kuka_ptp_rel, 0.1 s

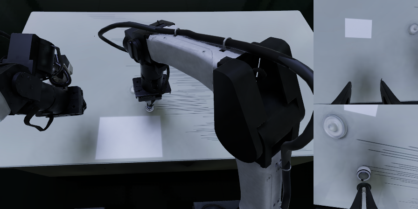R joints 32 125 100 -66 -3 22, 347 -5 50, -5 3 -100, 17 -98 -4, 4. L joints -4 80 55 -46 3 -6, 302 204 112, 34 -6 -94, 3 -100 8, 43. Camera 64 0 561, 47 -4 -88, -5 -100 3

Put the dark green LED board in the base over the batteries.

R: PTP_REL {A1 -0.01, A2 0.02, A3 -0.02, A4 -0.08, A5 -0.02, A6 -0.05}
R: GRIP(0.0)
L: PTP_REL {A1 0.10, A2 0.03, A3 0.03, A4 0.02, A5 0.20, A6 0.06}
L: GRIP(42.3)
